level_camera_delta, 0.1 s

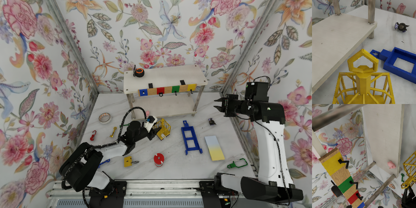R 295 515 424, -40 63 67, -8 70 -71, 23. L 2 725 424, 77 28 57, 60 -1 -80, 45. Camera 878, -1 77 64, 100 1 0

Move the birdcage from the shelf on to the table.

R500500500500500500501 L513493512503499498499
